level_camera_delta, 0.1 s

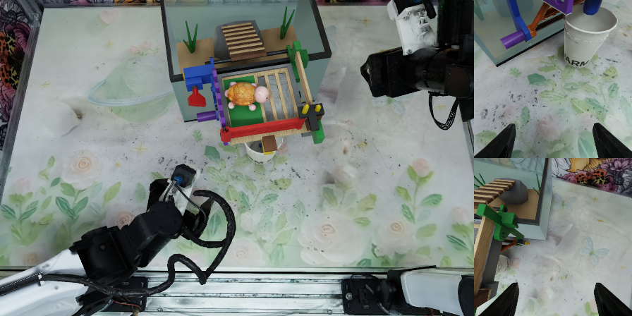R 246 547 366, -18 78 60, 96 1 28, 76. L -99 746 202, 43 56 71, 86 -1 -51, 79. Camera 844, -1 94 34, 100 2 0

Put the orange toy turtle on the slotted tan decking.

R509500490501499500501 L500500500500500500501
